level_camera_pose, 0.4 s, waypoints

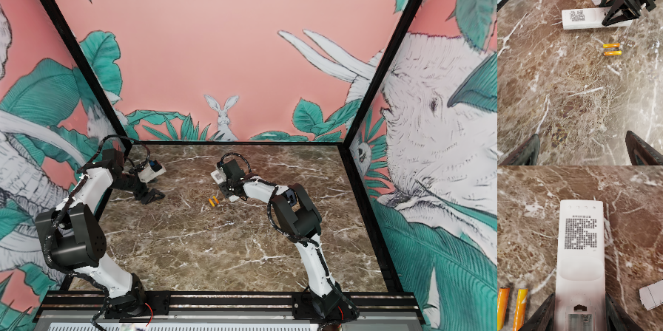R -92 840 569, -36 79 50, 80 -1 60, 47. L -347 738 490, 54 78 33, 53 -1 -85, 84. Camera 880, 0 77 63, 100 0 0
R477710392464579550580499560047 L413684372554578533553499415084

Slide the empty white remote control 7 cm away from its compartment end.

R473710398466580549581499558042
